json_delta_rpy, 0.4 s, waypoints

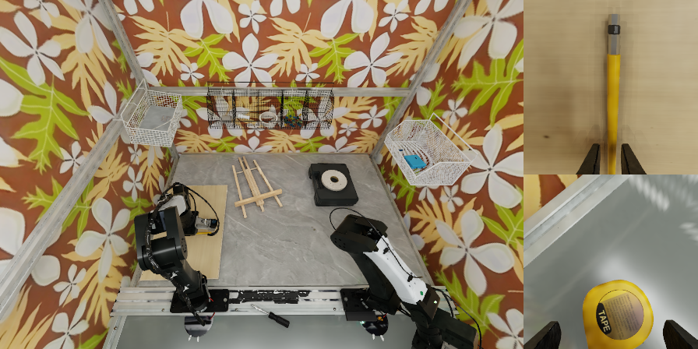R -143 -445 35, -41 -42 -81, -72 69 0, 83. L 259 376 24, 2 0 -100, -100 -2 -2, 18. Camera -135 91 880, 64 -1 -77, -1 -100 1

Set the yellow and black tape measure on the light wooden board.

{"right": {"position": {"x": -12.9, "y": -8.5, "z": -14.1}, "rotation": {"roll": -1.7, "pitch": 1.5, "yaw": -1.5}, "grip": 0.90}, "left": {"position": {"x": -9.1, "y": -3.0, "z": 16.1}, "rotation": {"roll": -0.3, "pitch": 2.3, "yaw": 0.4}, "grip": 0.28}}
